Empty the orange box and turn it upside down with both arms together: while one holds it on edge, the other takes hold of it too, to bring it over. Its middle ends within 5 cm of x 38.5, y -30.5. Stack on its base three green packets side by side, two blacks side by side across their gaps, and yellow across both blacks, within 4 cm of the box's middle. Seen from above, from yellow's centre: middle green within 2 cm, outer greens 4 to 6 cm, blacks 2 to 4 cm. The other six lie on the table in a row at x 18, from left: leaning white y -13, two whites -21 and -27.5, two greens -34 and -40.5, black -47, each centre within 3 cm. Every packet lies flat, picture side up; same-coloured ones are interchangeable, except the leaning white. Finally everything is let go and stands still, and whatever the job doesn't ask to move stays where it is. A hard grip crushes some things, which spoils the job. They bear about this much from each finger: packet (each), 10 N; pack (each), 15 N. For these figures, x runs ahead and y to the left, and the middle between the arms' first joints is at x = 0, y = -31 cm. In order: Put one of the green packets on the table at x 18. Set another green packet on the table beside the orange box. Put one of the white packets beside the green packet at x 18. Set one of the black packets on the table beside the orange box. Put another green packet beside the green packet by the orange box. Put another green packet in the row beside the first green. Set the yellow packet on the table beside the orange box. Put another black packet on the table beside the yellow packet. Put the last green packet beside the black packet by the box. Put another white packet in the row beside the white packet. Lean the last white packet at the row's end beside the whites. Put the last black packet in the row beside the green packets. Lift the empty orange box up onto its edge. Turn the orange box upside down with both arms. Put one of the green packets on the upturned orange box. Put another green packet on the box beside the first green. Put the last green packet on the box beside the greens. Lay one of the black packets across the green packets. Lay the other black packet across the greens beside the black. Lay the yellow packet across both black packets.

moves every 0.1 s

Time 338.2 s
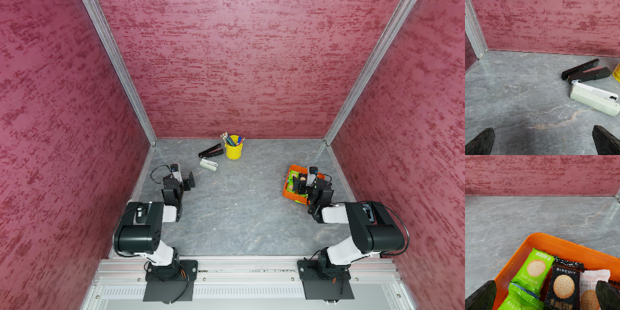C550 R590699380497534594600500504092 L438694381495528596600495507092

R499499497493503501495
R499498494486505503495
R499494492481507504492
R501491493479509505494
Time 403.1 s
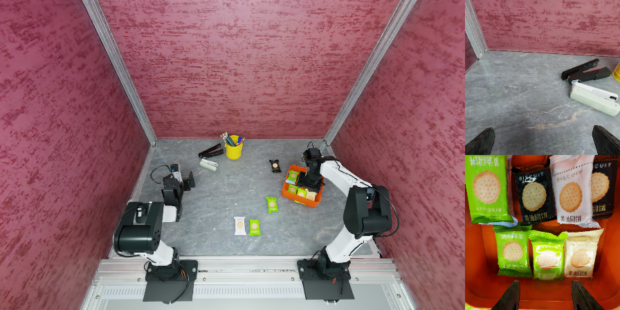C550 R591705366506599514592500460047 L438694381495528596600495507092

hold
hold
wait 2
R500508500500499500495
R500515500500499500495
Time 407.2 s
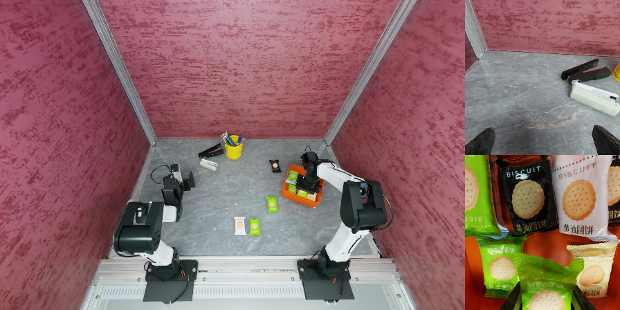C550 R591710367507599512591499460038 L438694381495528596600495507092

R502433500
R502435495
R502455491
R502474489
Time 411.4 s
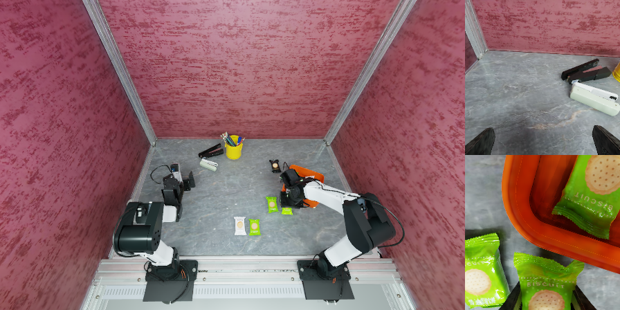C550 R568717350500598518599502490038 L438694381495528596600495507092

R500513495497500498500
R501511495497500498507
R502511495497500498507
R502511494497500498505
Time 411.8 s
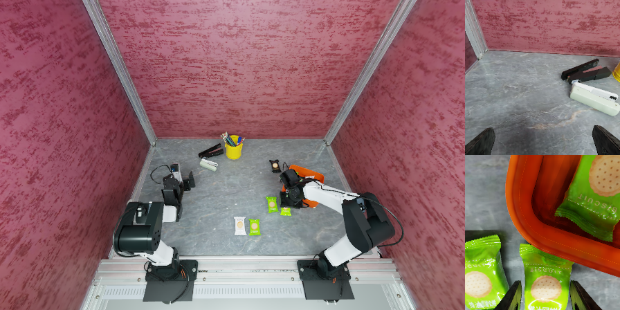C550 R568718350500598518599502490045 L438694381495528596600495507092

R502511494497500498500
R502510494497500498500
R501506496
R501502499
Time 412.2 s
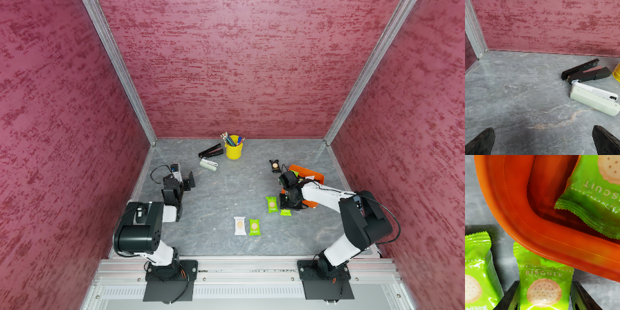C550 R568721348501599515600500491045 L438694381495528596600495507092

hold
hold
hold
R501488500
R501477500
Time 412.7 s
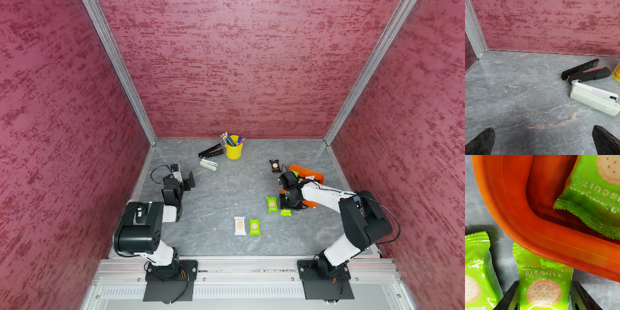C550 R568721348502599515600499491045 L438694381495528596600495507092

R500459500500503500500
R499441504502506501500
R499438504503507501508
R501446498501507500508
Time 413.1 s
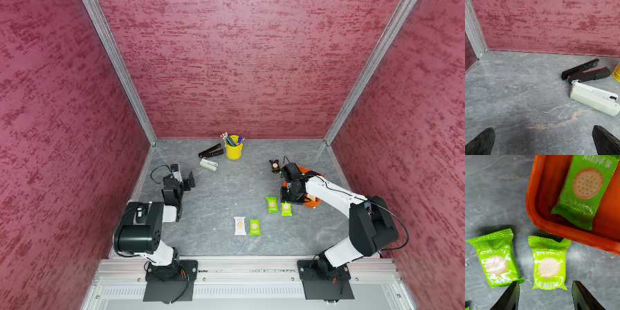C550 R567706351502598517599501487051 L438694381495528596600495507092

R509451500498510499500
R515450506497513499500
R521459521498513500500
R527476528498513499500
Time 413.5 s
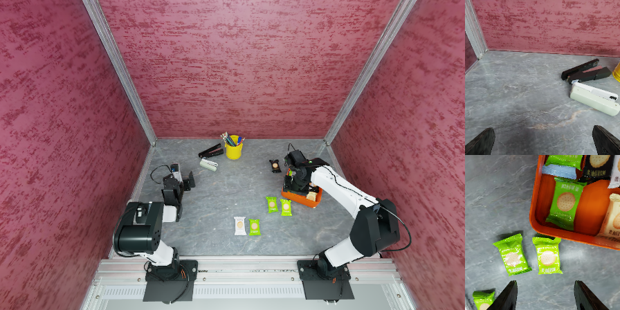C550 R570692356503598519597502476053 L438694381495528596600495507092

R526493523496510499500
R523505523496508499500
R520507526498507500500
R518508528500506500500
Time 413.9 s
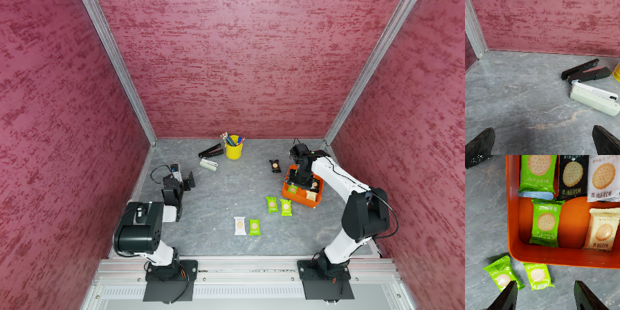C550 R578696364506599512594498466053 L438694381495528596600495507092

R512504522501504501500
R507504518503502501500
R504504516504502501500
R504507516504502501500
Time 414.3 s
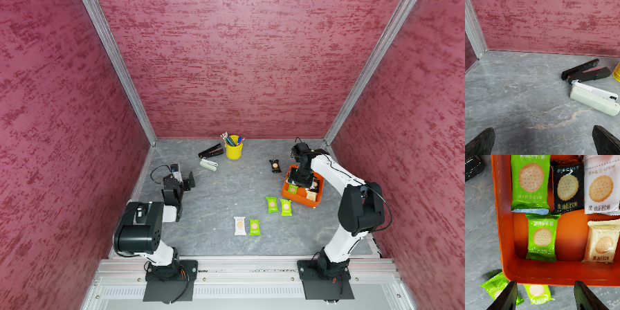C550 R580699368507599513593498463053 L438694381495528596600495507092

R505509514502503501500
R506509511501503501500
R506508508
R505507507
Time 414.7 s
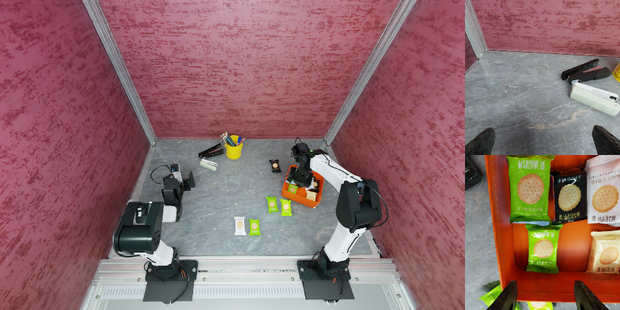C550 R581702370507599513592499461053 L438694381495528596600495507092

R504507506501502500500
R504508505
R504507504500503500500
R505505503
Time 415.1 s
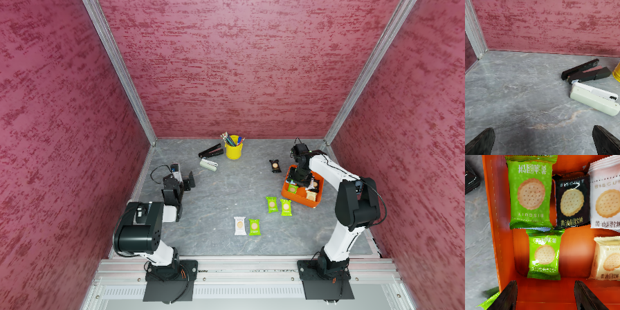C550 R581704372507599514592499461053 L438694381495528596600495507092

R505502502
R505501501
R504501500
R504501500
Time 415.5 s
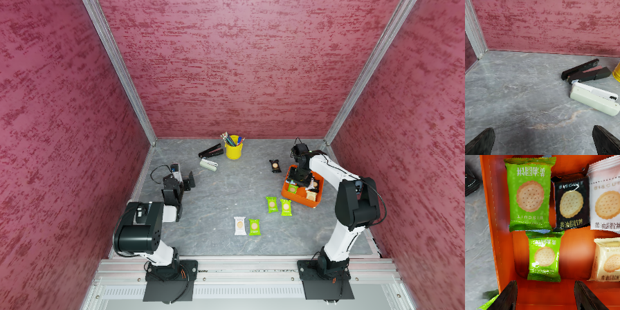C550 R581704372507599514592499460053 L438694381495528596600495507092

R503501500
R502501500
hold
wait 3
R498511501
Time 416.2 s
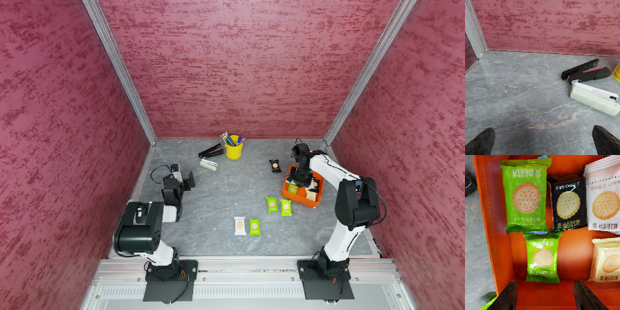C550 R582705372507599514591499458053 L438694381495528596600495507092

R496522501
R496520501
R495520503
R495516506503501501500
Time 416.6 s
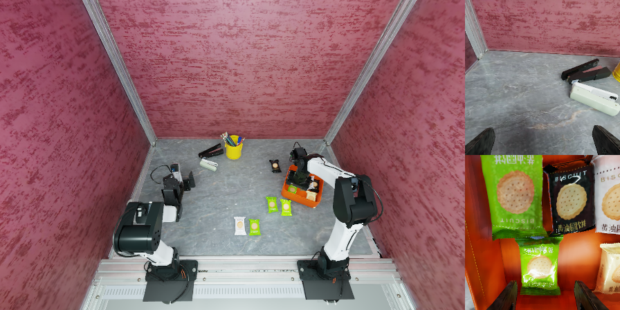C550 R582712371508599512590498457053 L438694381495528596600495507092

R496515506503501501500
R496515504
R496512505
R496510505
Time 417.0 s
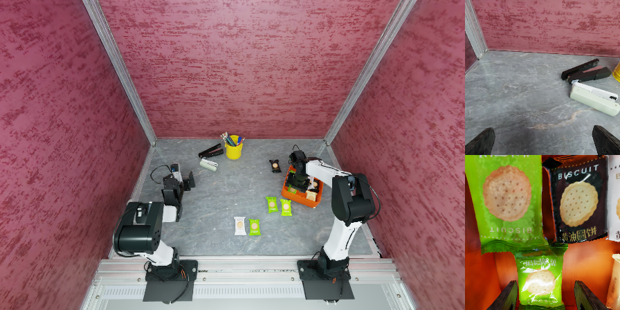C550 R582717372508599512590499456053 L438694381495528596600495507092

R496509504
R496505503
R496505502
R497506502
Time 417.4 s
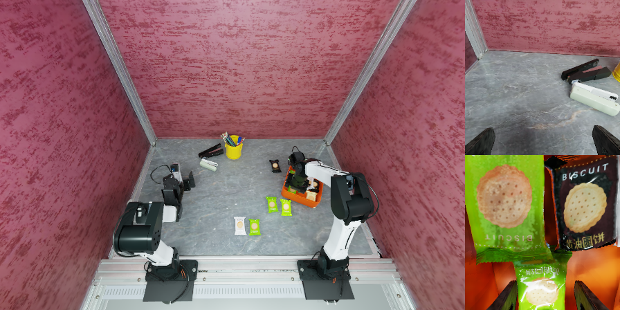C550 R582719372507599513590499456053 L438694381495528596600495507092

R497508501
R497506501
R496503501
R496500502
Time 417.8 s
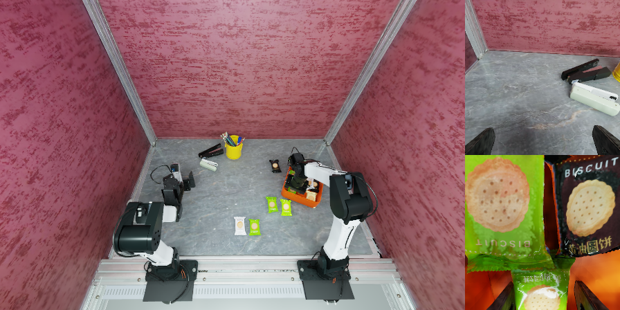C550 R582721372507599513590499456053 L438694381495528596600495507092

R497500501
R497500500
R497500500
R497500500
R497500500
R497500500
R497499500
R498500500
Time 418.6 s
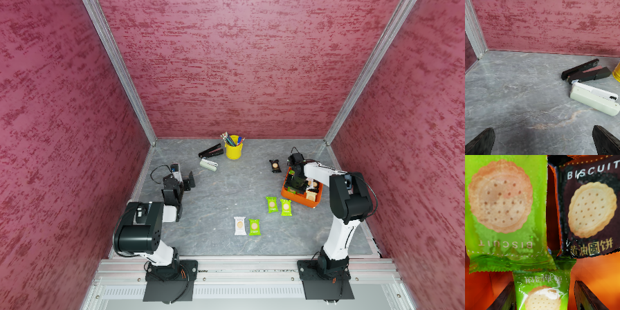C550 R582721373507599514590499456053 L438694381495528596600495507092

hold
hold
R499500500500500500486
R499499500500499500486
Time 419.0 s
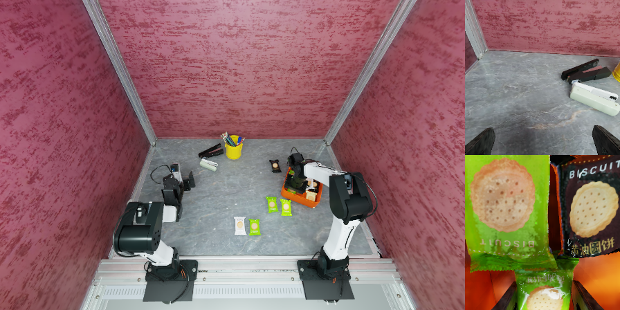C550 R581721373507599514590499456047 L438694381495528596600495507092

R500500500500500500492
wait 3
R500496498
R499492496
R500480496
R502468497
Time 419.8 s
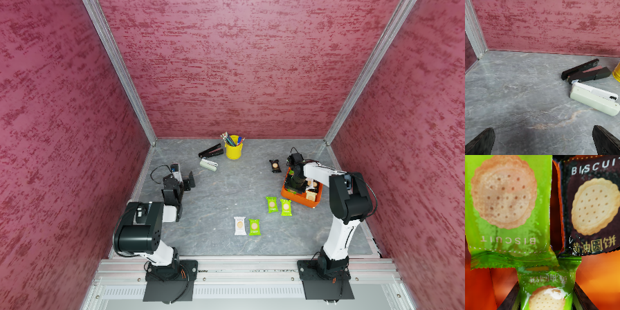C550 R581721372508599512590498457041 L438694381495528596600495507092

R502447499
R501428505503501501500
R500416506504500501500
R501416499
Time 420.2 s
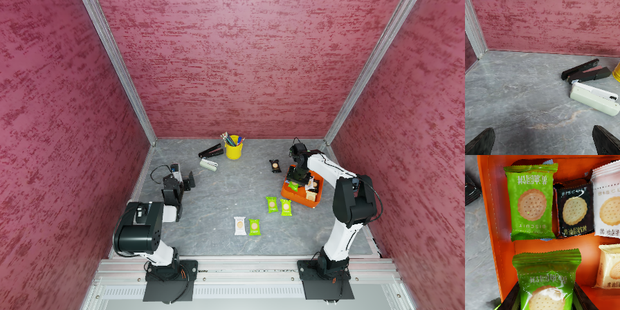C550 R580703375507599515590500457041 L438694381495528596600495507092

R502442491
R503467487
R504485485496500499500
R503489491
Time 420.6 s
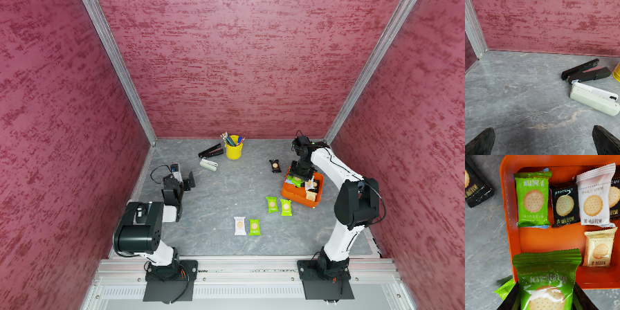C550 R581694373508599512590498457041 L438694381495528596600495507092

R502488496
R501487499
R501488501503500501500
R501489502503500501500
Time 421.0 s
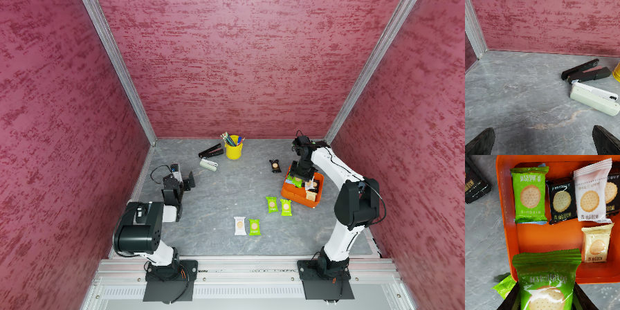C550 R581693372508599511590498457041 L438694381495528596600495507092

R501491502
R500495502
hold
hold
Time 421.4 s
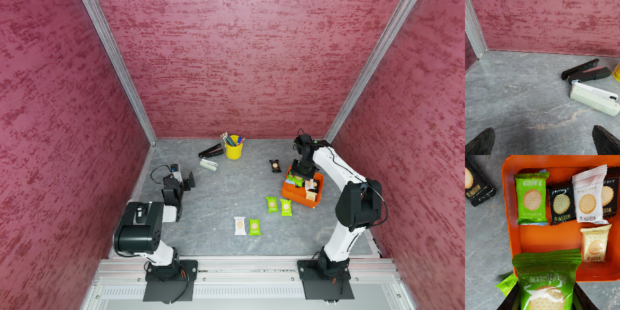C550 R581691373507599513590499456041 L438694381495528596600495507092

hold
R490501489500497500500
R480501478500494500500
R472502468500491500500
R475503474500493500500
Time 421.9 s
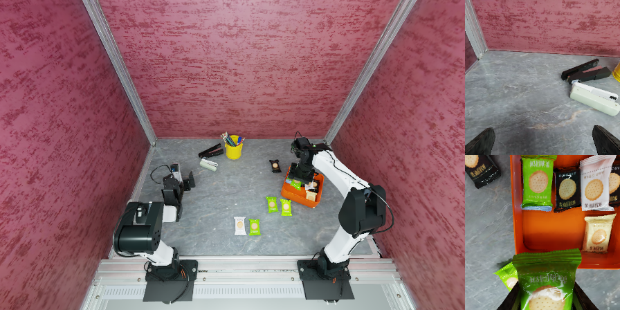C550 R576690366506599514593500463041 L438694381495528596600495507092

R477505476500494500500
R477508475500495499500
R474509468499494499500
R470510466499493499500
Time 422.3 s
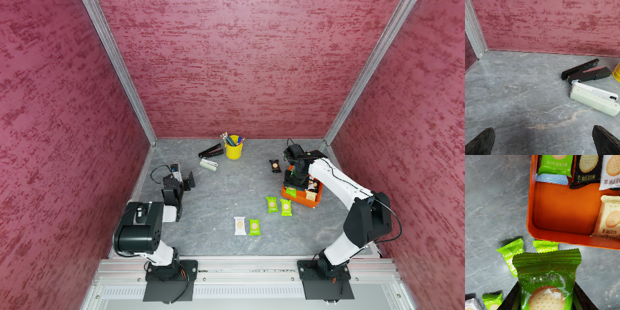C550 R568690357504599514596500472041 L438694381495528596600495507092

R471512467500493499500
R474515468500494499500
R475519469500494499500
R476521471501495499500
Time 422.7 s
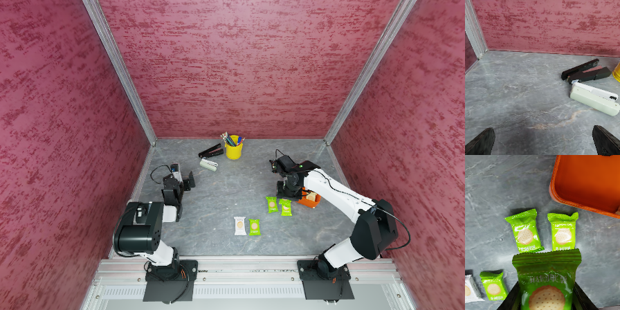C550 R558693345502599514599500484041 L438694381495528596600495507092

R476523472501495499500
R476525473502495499500
R476526474502495499500
R477526475502495499500
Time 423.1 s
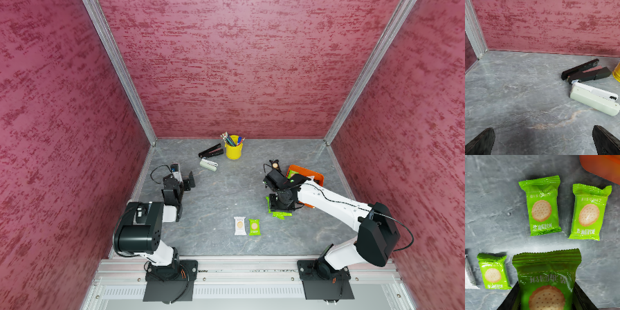C550 R550700335501599513600500494041 L438694381495528596600495507092

R477528476502495499500
R479530478503496499500
R482530481503497499500
R489523489
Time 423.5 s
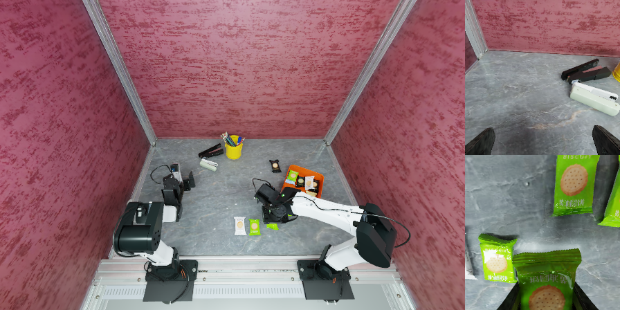C550 R543707327499599514600500503041 L438694381495528596600495507092

R495524497502502499500
R499527500502503498500
R502531499501503497500
R502530498500502496500
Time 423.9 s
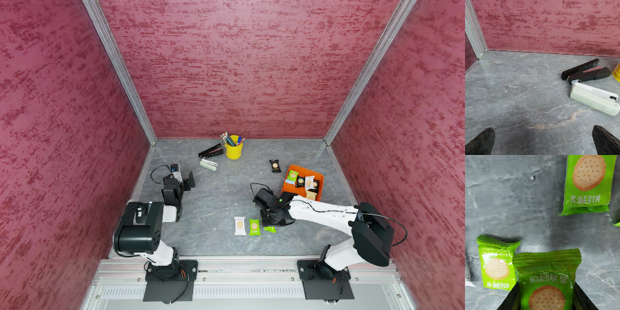C550 R542711326498599515600502502041 L438694381495528596600495507092

R502524499500502497500
R502520500501502497500
R503519499501502497500
R504520498500501496500
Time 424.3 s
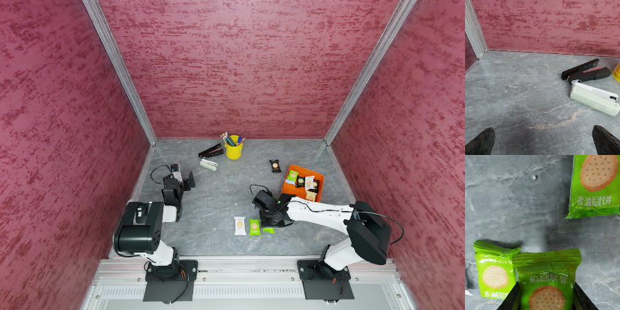C550 R541714326497599516600503502041 L438694381495528596600495507092

R505521498500501496500
R506522498499501496500
R506522497500501496500
R506519498499501496500
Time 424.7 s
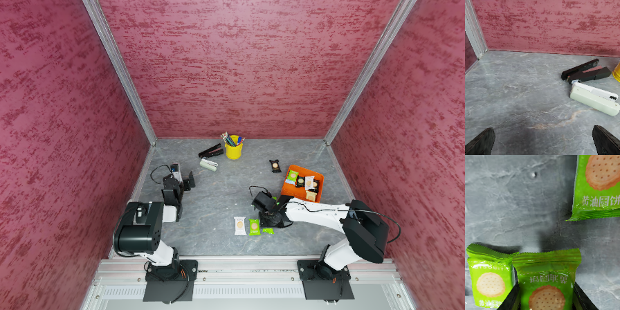C550 R541717326497599516600503502041 L438694381495528596600495507092

R506516498500501496500
R505513498500501496507
R506513497499501495507
R507513497499501495505
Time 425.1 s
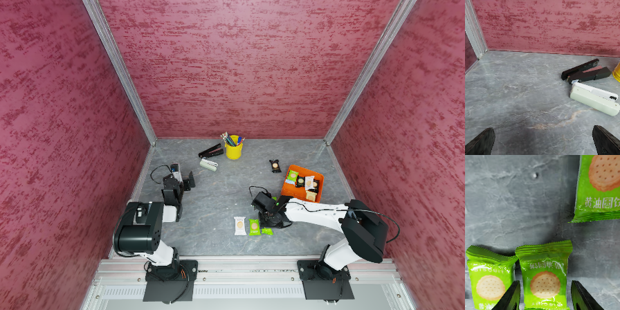C550 R541718327497599516600503502047 L438694381495528596600495507092

R507513497499501495500
R506510497500501496500
R505506497500501497500
R502503499
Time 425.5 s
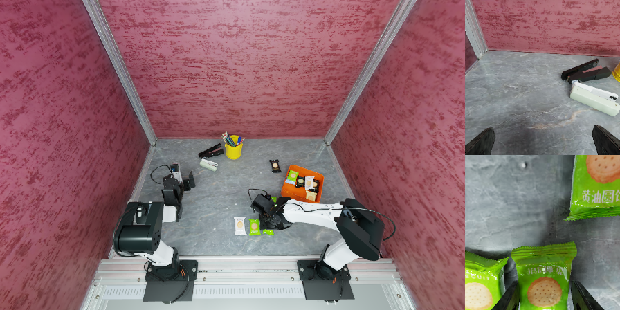C550 R542720326501599516600499502047 L438694381495528596600495507092

hold
hold
hold
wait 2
R500486500
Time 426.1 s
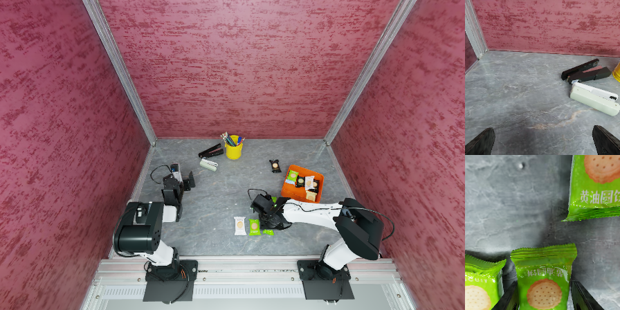C550 R542721326501599516600498501047 L438694381495528596600495507092

R500473500
R504458503500503500506
R506445508501506501506
R518449513501508500500
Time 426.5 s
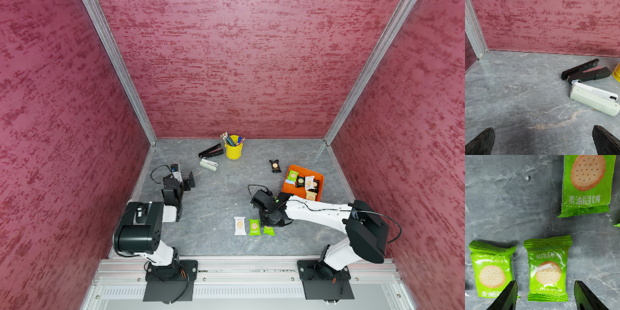C550 R542711327501599516600499499053 L438694381495528596600495507092

R531459516499509498500
R540470515498508496500
R540473516498506496500
R537472517499503497500
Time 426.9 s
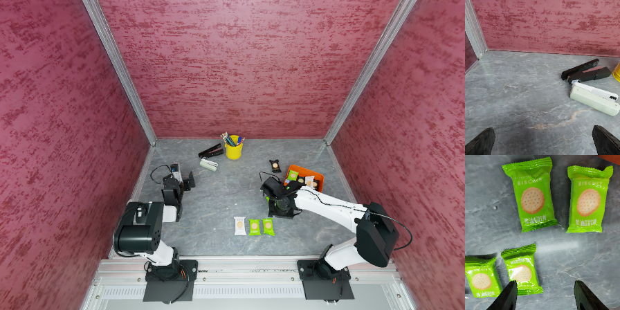C550 R553703333507599513599495486053 L438694381495528596600495507092

R536471520500502498500
R537472521501502499500
R537473521501502499500
R537473521501501499500
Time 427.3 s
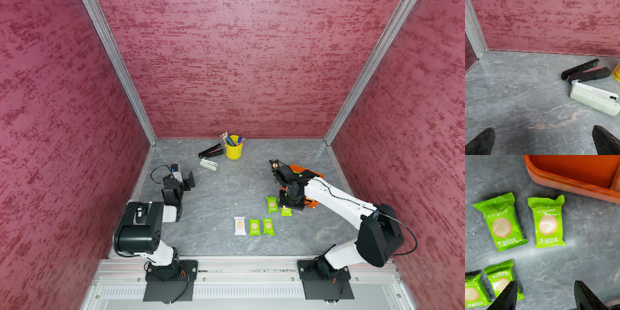C550 R565698340510599512597493479053 L438694381495528596600495507092

R536476521501501499500
R537479521501501498500
R538483521500501498500
R538487522500501498500
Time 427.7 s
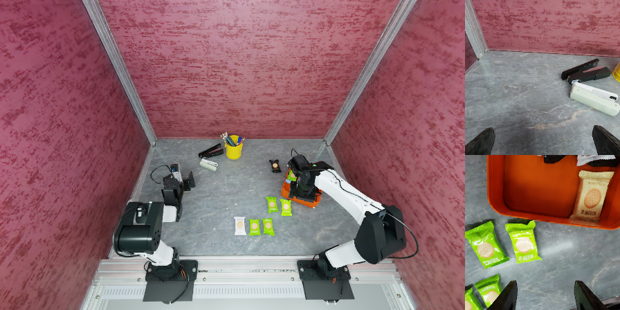C550 R576693347512599512596492473053 L438694381495528596600495507092

R538491524499501498500
R538493524499501498500
R537498524500502498500
R536503524500502498500
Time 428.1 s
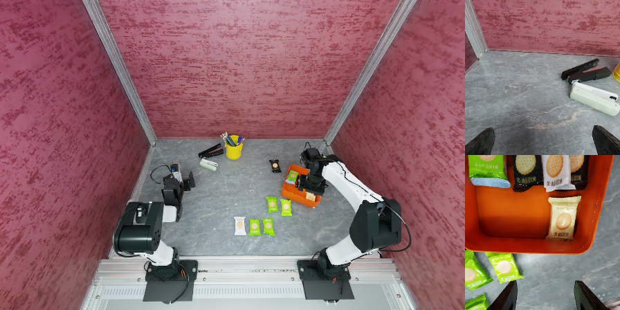C550 R590694354515599509593489466053 L438694381495528596600495507092

R533505523501502498500
R523502521
R516504518503500499500
R512506516504500499500
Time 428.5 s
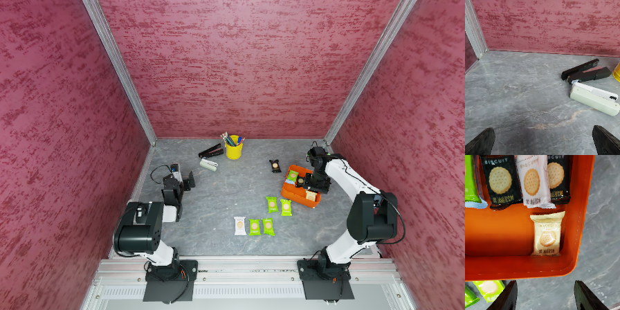C550 R597697358517598507592487463053 L438694381495528596600495507092

R511509515503501499500
R511510513503501499500
R509510509
R508509507501500500500
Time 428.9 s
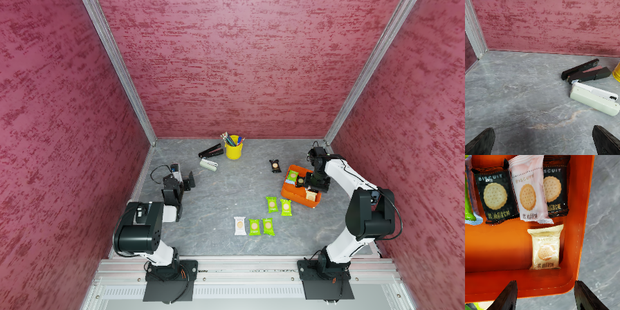C550 R600700361518598508591487461053 L438694381495528596600495507092

R508508506
R507508505500500500500
R507508504500501499500
R507508503
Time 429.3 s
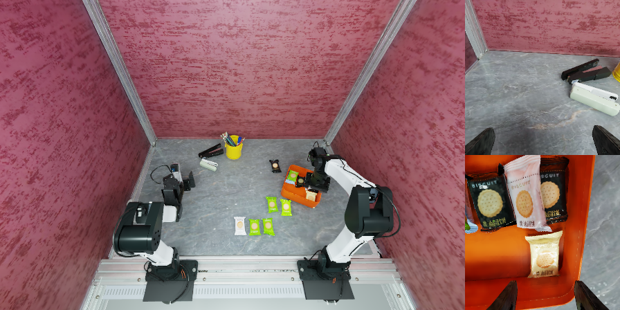C550 R601703363519598508590486460053 L438694381495528596600495507092

R506506502
R505503502
R503501501
R503501501
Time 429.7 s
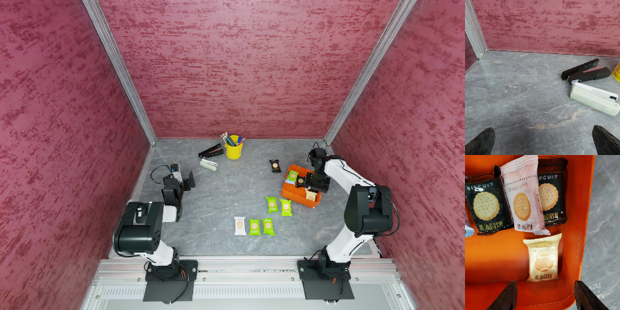C550 R602703363519598508590486459053 L438694381495528596600495507092

R503501501
R502501501
R502501500
hold
hold
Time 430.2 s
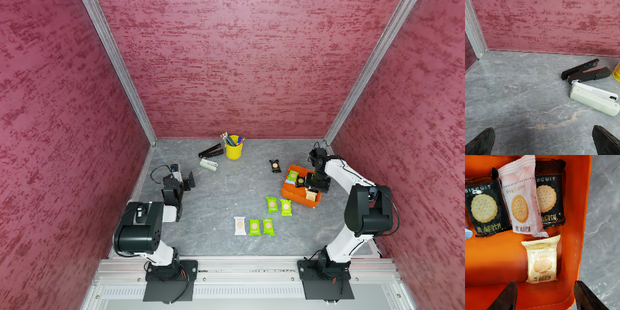C550 R602704363519598508590486459053 L438694381495528596600495507092

hold
hold
hold
R499512499500501500500
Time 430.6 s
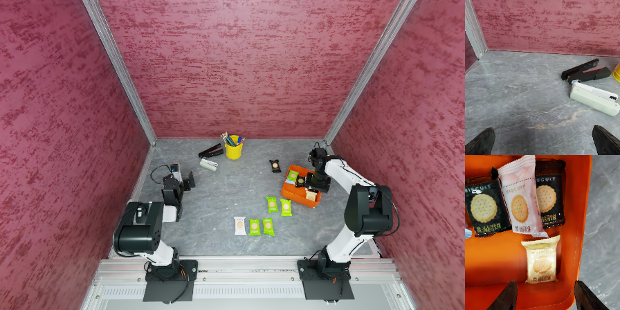C550 R602704363519598508590485459053 L438694381495528596600495507092

R499522498499501499500
R499522498
R499521501500502498500
R500516504502503498500
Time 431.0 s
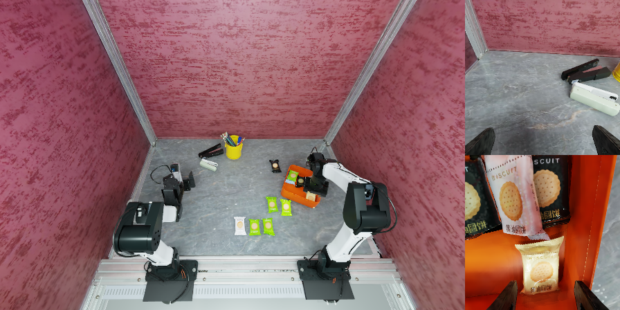C550 R603711361520598505590484460053 L438694381495528596600495507092

R501515504503503498500
R501514503502503498500
R501511503502503498500
R501509503501502498500
